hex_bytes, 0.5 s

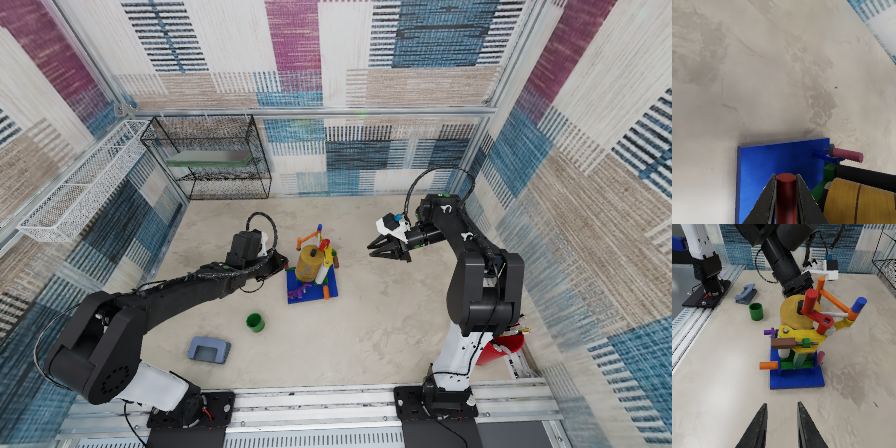R 94 582 373, -92 37 -10, -10 1 99, 20. L -172 706 412, 45 70 56, 78 -62 14, 13. Camera 794, -1 78 62, 100 1 0

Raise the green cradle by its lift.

800800800800800800C9880682C7F67E080B7EAFFF
